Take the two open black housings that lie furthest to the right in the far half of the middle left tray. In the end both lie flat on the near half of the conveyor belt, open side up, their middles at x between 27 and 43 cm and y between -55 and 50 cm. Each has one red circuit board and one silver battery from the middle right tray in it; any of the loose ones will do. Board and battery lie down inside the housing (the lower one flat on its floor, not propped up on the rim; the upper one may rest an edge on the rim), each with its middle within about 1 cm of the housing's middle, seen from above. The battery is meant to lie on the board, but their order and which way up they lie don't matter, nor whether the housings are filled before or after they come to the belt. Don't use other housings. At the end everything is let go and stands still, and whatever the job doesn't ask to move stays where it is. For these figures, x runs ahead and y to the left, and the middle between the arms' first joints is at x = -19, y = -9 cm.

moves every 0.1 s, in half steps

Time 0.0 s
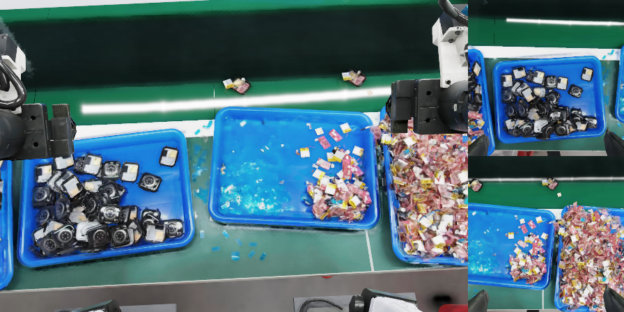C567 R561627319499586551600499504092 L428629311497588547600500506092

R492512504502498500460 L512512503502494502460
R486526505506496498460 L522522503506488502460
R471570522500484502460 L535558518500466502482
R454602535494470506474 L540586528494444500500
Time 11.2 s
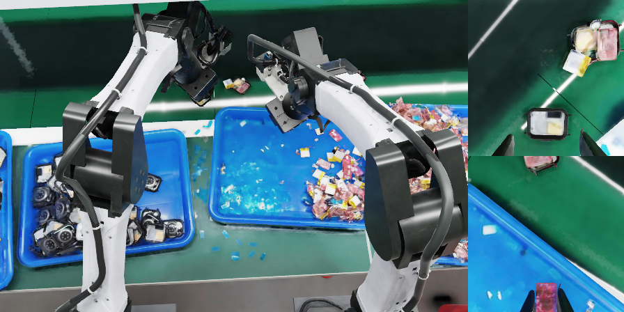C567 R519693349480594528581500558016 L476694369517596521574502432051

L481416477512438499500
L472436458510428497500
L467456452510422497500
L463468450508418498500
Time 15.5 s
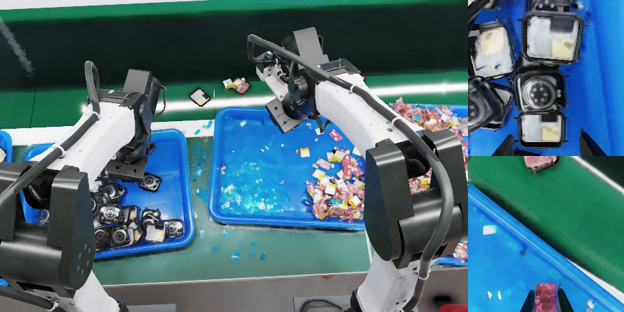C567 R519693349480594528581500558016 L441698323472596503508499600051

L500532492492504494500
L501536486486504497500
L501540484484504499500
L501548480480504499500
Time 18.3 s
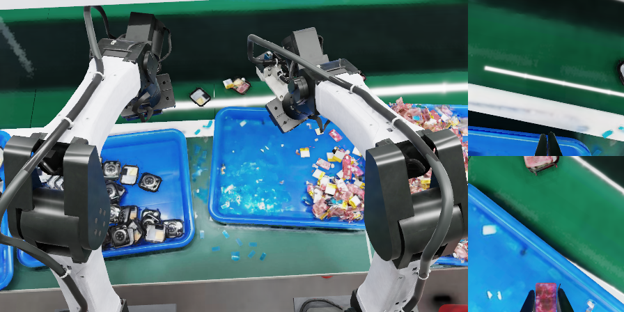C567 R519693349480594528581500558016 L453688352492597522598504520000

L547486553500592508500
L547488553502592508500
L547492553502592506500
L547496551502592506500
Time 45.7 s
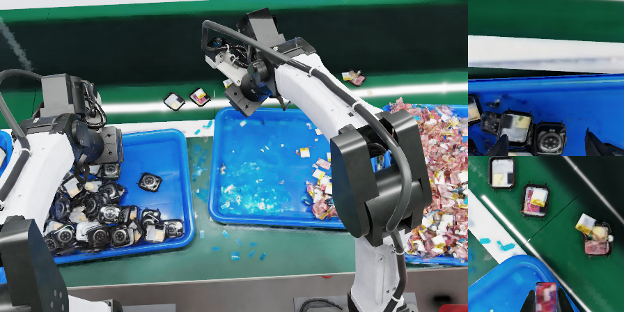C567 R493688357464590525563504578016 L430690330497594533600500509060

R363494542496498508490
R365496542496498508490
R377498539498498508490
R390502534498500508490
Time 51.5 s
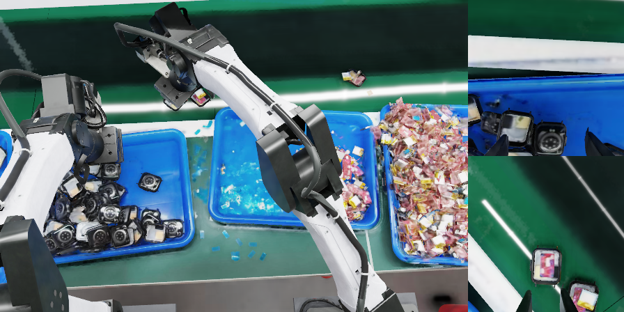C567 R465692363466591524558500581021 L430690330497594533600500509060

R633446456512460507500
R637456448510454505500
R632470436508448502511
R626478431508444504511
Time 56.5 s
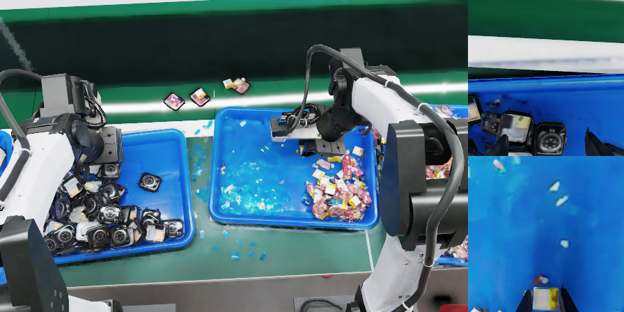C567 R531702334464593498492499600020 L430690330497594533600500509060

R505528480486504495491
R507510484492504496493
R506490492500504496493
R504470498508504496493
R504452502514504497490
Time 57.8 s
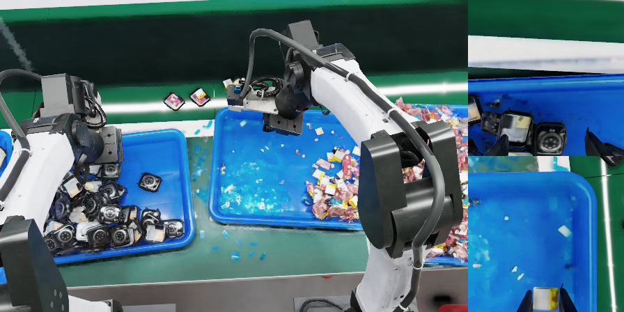C567 R508690344463593509512495599020 L430690330497594533600500509060

R374480569489570511490
R372476570489570511490
R370478570489570513490
R376482567491570513490
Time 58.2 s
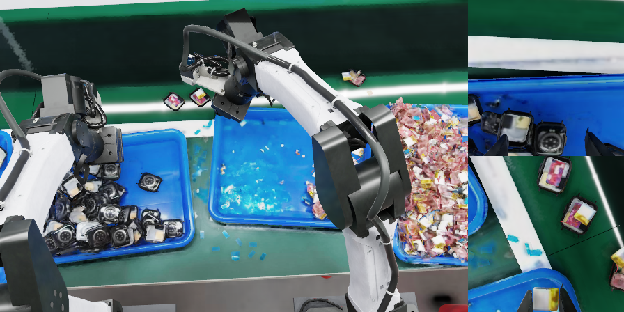C567 R488690352463592514536500593020 L430690330497594533600500509060

R382484563489568511490
R396484560491564512490
R406484557493558510490
R431492548497550510490
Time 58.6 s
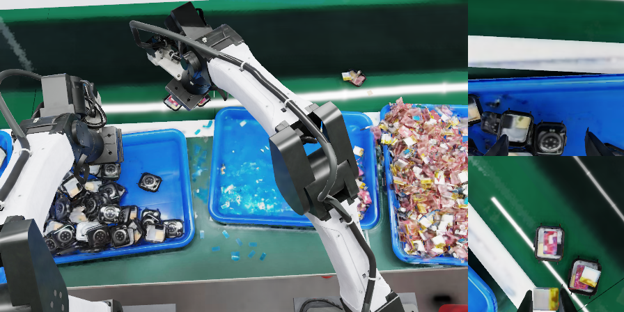C567 R466691361463591520561507579020 L430690330497594533600500509060

R445500545501544510490
R476516529502534502490
R495528518500524496490
R503516512502516496490
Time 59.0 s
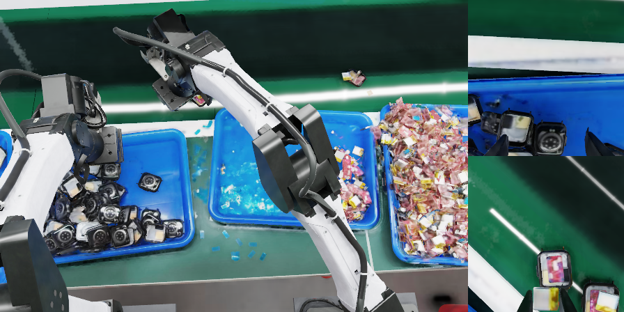C567 R461696363466591524571508570020 L430690330497594533600500509060

R503502512502512498490
R504496508502508500490
R504496506502506500490
R504496506
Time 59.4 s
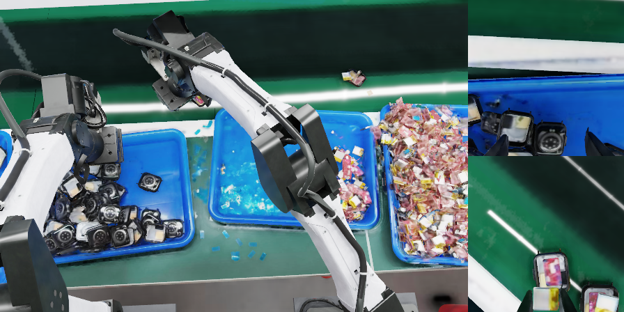C567 R462697363467591525572508569020 L430690330497594533600500509060

R504494506
R502492506
R502492506
R502492506
R502492506
R502492506
R502492506
R502492506
R497490514504506498490
R491490521506506498490
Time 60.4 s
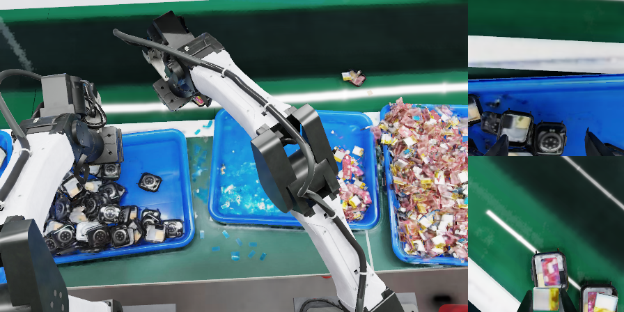C567 R462697364468591525573507568020 L430690330497594533600500509060

R486500525508506496490
R487512523508508494490
R495526514505508490490
R502532508503508490490
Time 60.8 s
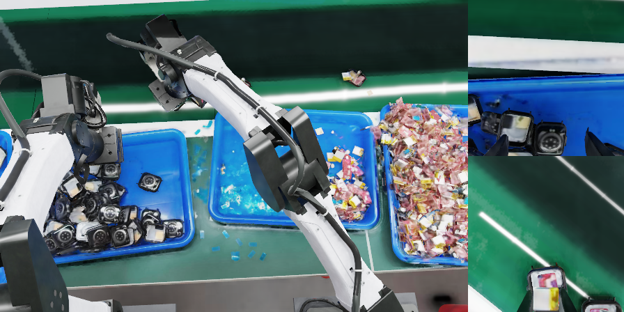C567 R460701366472592528575503566020 L430690330497594533600500509060

R504520506502506492490
R504506508
R502500508502502498514
R502502508502502500506
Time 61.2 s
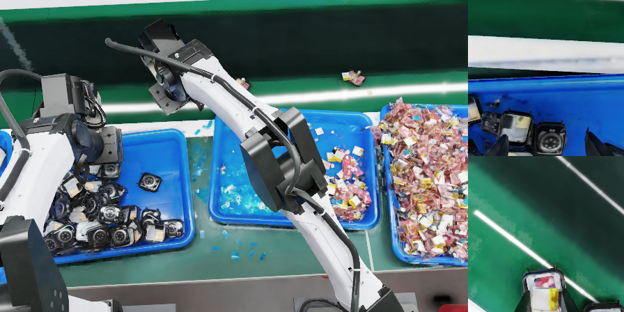C567 R461703366475592529576500565023 L430690330497594533600500509060

R500490508
R497478510506502502500
R495450514510502507500
R493424516513502509500
R493410516515502511500
R491396517517502513500
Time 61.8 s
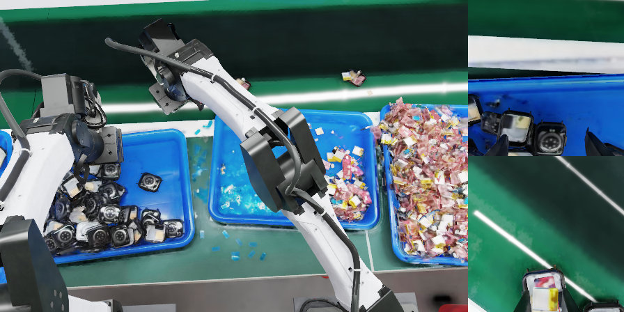C567 R461702366475592529576500565024 L430690330497594533600500509060

R505368520517508513500
R519348523515512513500
R556372497509524511500
R588402473505534510500
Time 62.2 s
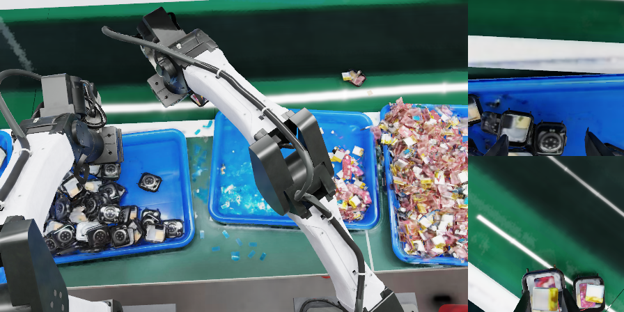C567 R464692363474592531579501562024 L430690330497594533600500509060

R615432449498542506500
R625454445494546506500
R613466453494544506536
R601468456494540506536
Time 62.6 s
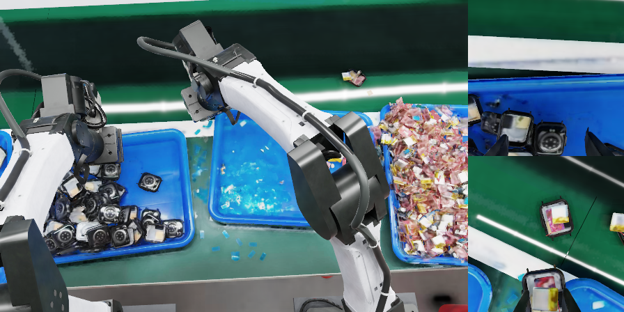C567 R480690353481594529588504547024 L430690330497594533600500509060

R578466469500534506535
R566466476502530506535
R537490486504522498535
R514514493507516488535
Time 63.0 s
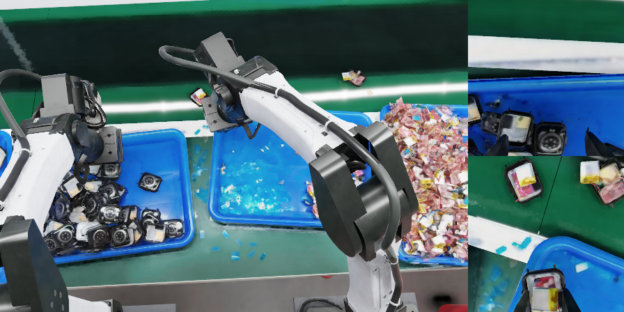C567 R491690346485595528594505534024 L430690330497594533600500509060

R508510502507510488535
R504502502506506492535
R506500504504504496535
R508502504502504496535
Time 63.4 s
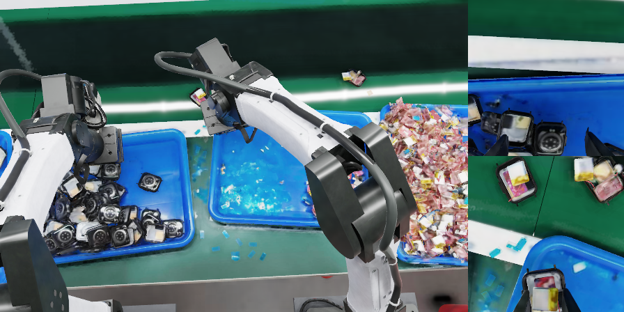C567 R491692346489595531595501531024 L430690330497594533600500509060

R506500504502504498535
R504498504502504498535
R504498504500502498535
R504498504500502498535
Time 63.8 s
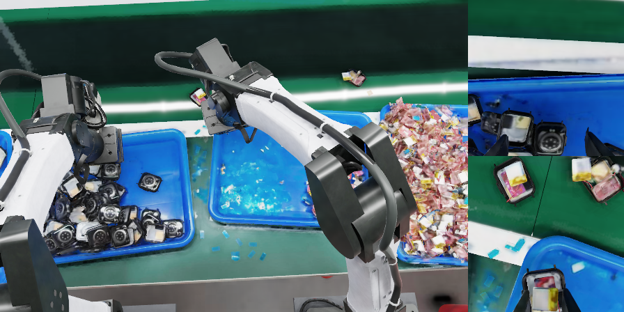C567 R491692346490595531595500530024 L430690330497594533600500509060

R502498504500502498535
R502498504502502500535
R502496504502502500535
R502496504502502500535
R504496502502502498535
R504496502502502498535
R479488517502496502511
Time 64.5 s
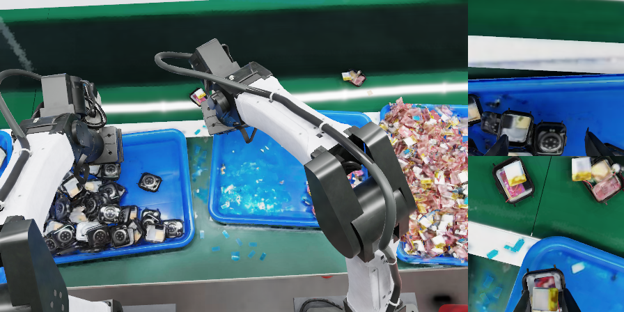C567 R491692346490595531595500530024 L430690330497594533600500509060

R454478529502490506511
R421476549505476510511
R400474558507462514511
R392480560505452516511
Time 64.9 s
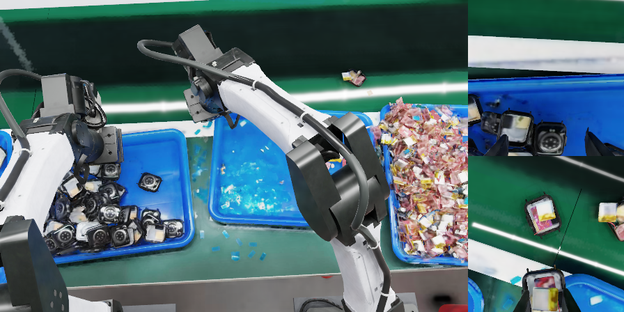C567 R480691354484594532592502539024 L430690330497594533600500509060

R392484558503448516511
R397488554503448516511
R401488548505448516511
R420496535503456514511
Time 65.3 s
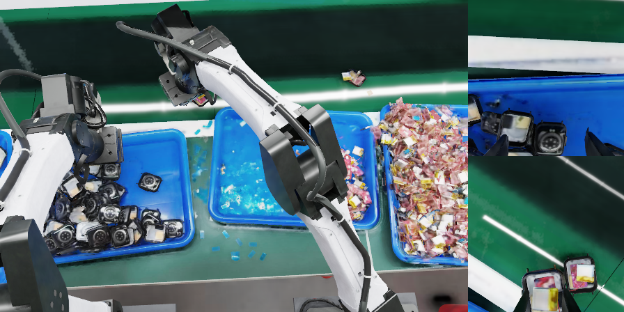C567 R466692364472592527580507559024 L430690330497594533600500509060

R434504526503462512511
R463518512502480504511
R486528505502492498511
R494516502502498498511
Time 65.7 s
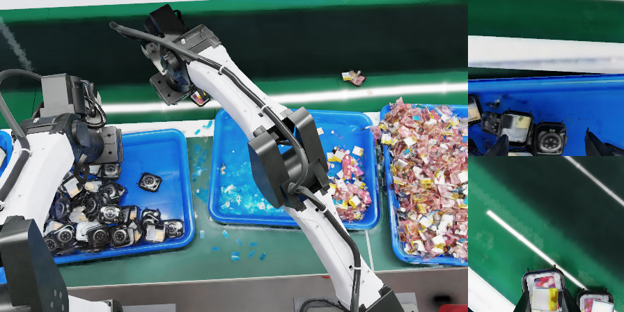C567 R461697366469592524575508566024 L430690330497594533600500509060

R496506502502498498511
R500506500500500498511
R502504502500500498511
R502504502500500500511
R500504502500498500511
R502504500500498500511
R502504500500498500511
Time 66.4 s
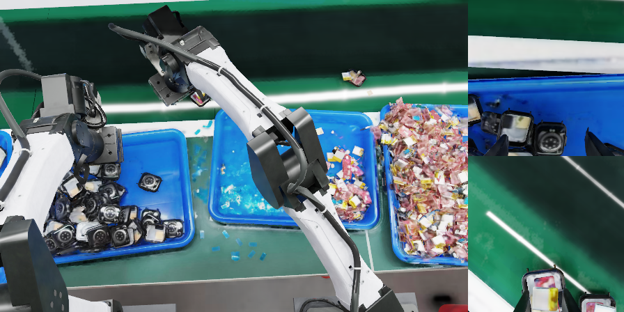C567 R460697366469592524574508566024 L430690330497594533600500509060

R502502500500500500511
R500498502500500500511
R500496502502500500511
R500494504502498500511
R500496502502498500511
R500494502502498500511
R500494502500500500511
R500502502502500498511
R500508502504502494511
R502518502504504492511
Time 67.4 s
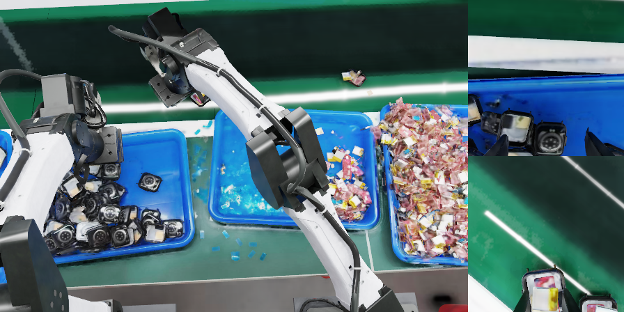C567 R460698366470592525575506566024 L430690330497594533600500509060

R502528502505504488511
R504528502503504488511
R504526504503506490511
R504518506502504494511
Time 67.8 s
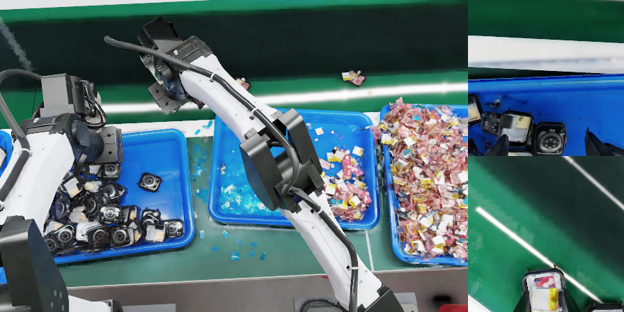C567 R460703365475593526575502566024 L430690330497594533600500509060

R504506506504504498511
R504506506502504498496
R506508504
R506508504
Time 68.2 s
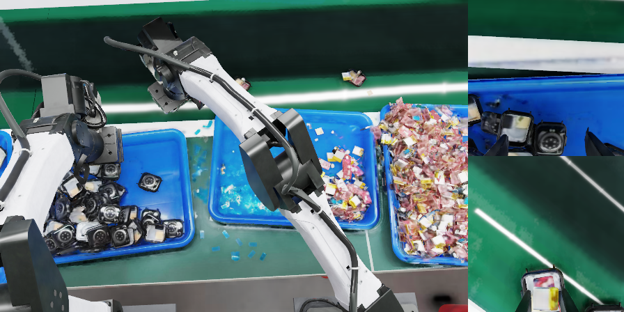C567 R460703366475593527576501565022 L430690330497594533600500509060

R504508502
R502496504502502498500
R502484506504502500500
R500456508508502504500
R495430512512502507500
R495416512513502509500
R495398514517502511500
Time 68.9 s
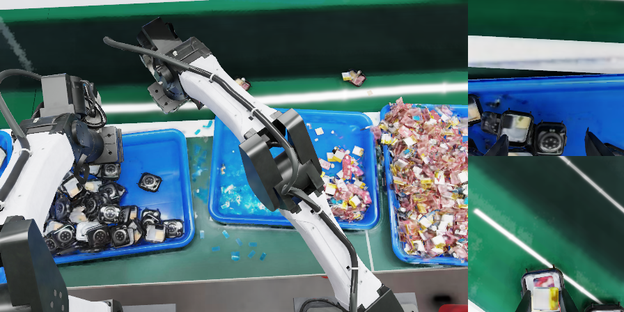C567 R460703366476593528576500565022 L430690330497594533600500509060

R493394514517502513500
R493398512517502511500
R495420510513502509500
R498440508510502507500
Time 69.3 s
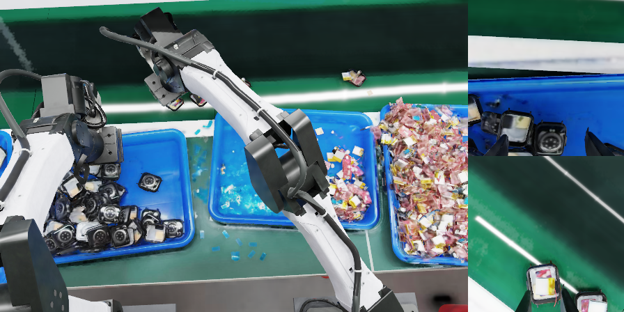C567 R460695367473591532576500565022 L430690330497594533600500509060

R498448506508502506500
R500448506508502506500
R500448506508502506500
R498448506508502506500
R500448506508502506500
R498448506508502506500
R498448506508500506500
R498448506508500506500
R498448506508500506500
R500448506508500506500
R498448506508500506500
R500450506508500506500
R500454506508500504500
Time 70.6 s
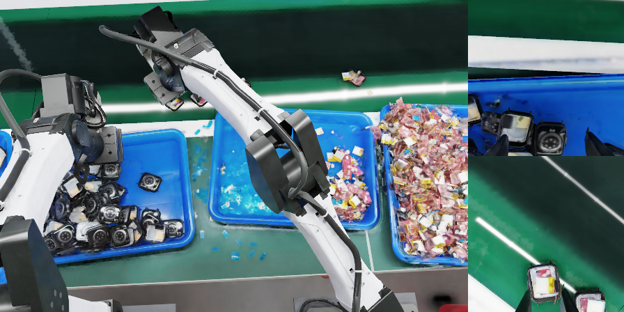C567 R459694367473590533576500565022 L430690330497594533600500509060

R500458506506500504500
R500460506506500504500
R500458506506500504500
R498458506508500504500
R498458506508500504500
R498458506508500504500
R498458506508500504500
R498458506508500504500
R498462506506500504500
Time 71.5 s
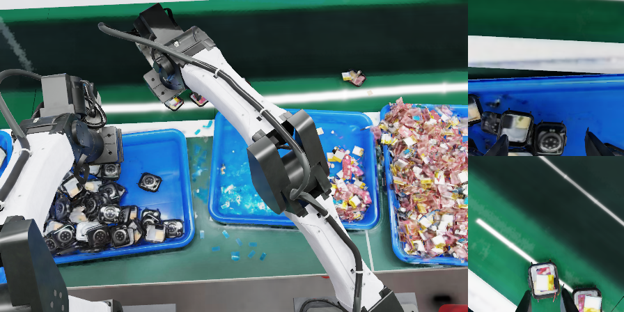C567 R459691367472590534576500565022 L430690330497594533600500509060

R500474504
R500488504
R500494504
R500494504
R500494504
R500494504
R500494504
R500496502
R500496504
R500496502
R500496502
R500496502
R500496502
R500496502
R500496502
R500496502
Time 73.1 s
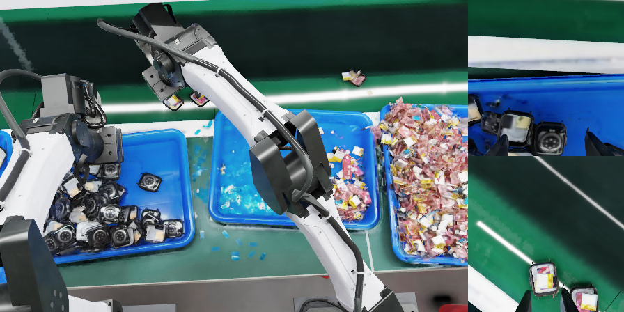C567 R459689367471589535576499565022 L430690330497594533600500509060

R526498496498510500538
R555500489496518500538
R586504463492530498518
R604506444490538495500
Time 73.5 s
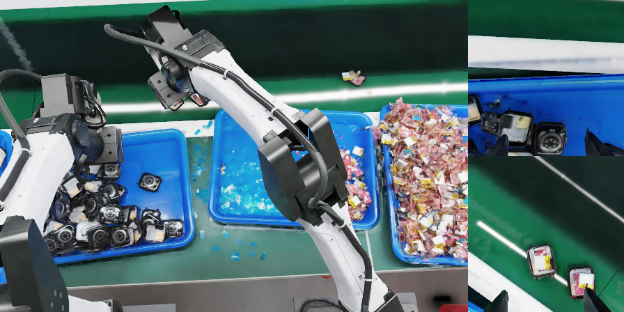C567 R466688362474590535580500560059 L430690330497594533600500509060

R612512439488542495500
R606516440488542495500
R591520449488536495500
R579524457490532495500
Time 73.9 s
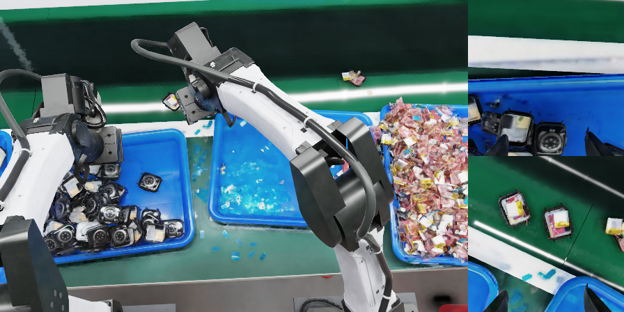C567 R480687352481592535589501545059 L430690330497594533600500509060

R560522472492526496500
R549522479492522496500
R535520488494516496500
R527520492494512496500
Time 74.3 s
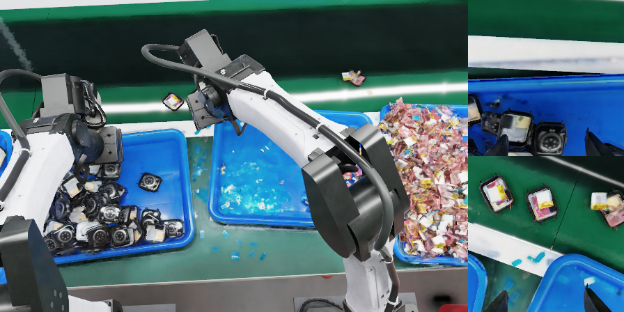C567 R485687349484592535592501538060 L430690330497594533600500509060

R520520495496508498500
R520520495496506498500
R520520495496506496500
R518518497496506498500
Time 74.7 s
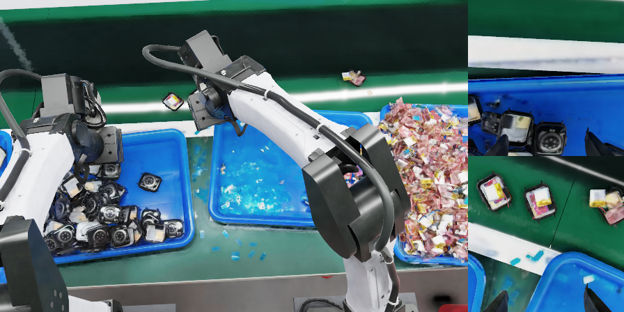C567 R485687349485593535593501537060 L430690330497594533600500509060

R516518497496506498500
R516518497496504498500
R516518497496504498500
R516518497496504498500
R516518497496504498500
R516518497496504498500
R514514497
R508510498
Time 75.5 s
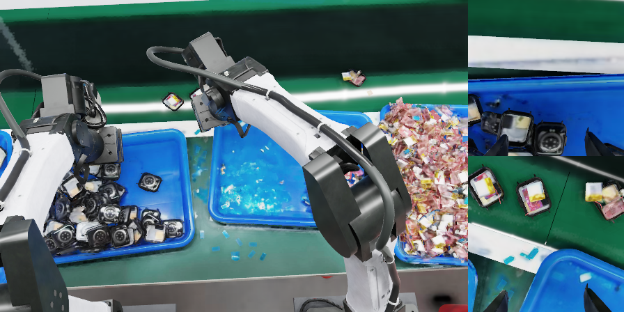C567 R487689348486593534593501536060 L430690330497594533600500509060

R502506500
R502504500
hold
hold
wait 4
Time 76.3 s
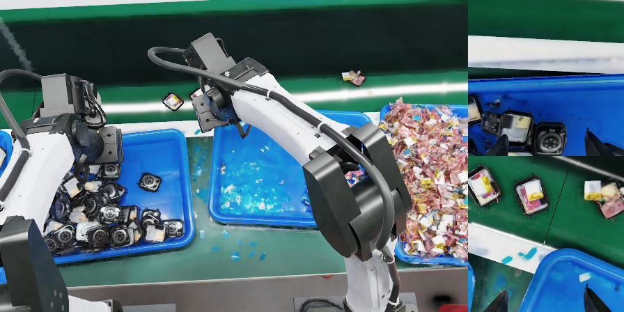C567 R488689348487593534594501535060 L430690330497594533600500509060

hold
hold
hold
hold
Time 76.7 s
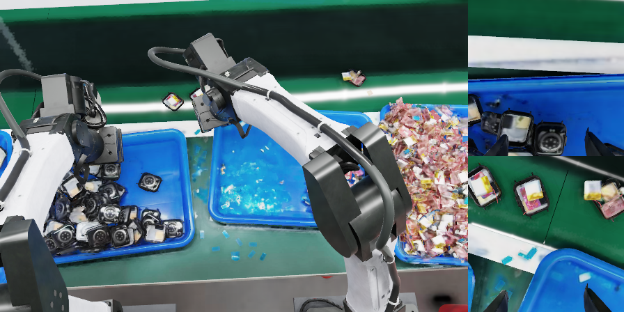C567 R488689348487593534594501535060 L430690330497594533600500509060

hold
hold
hold
hold
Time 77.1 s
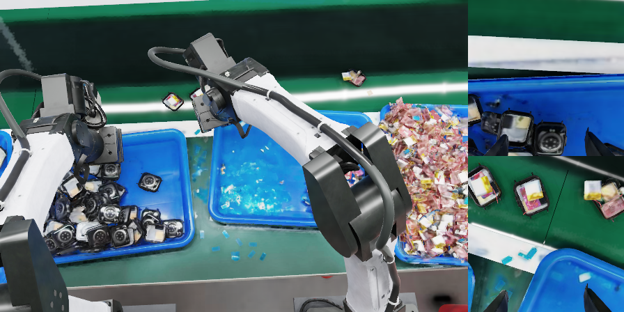C567 R488689348487593534594501535060 L430690330497594533600500509060

hold
hold
hold
hold
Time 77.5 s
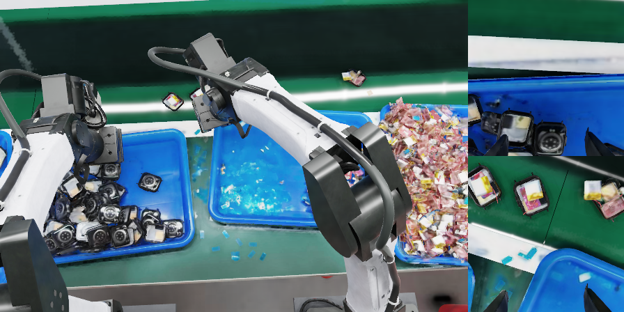C567 R488689348487593534594501535060 L430690330497594533600500509060

done
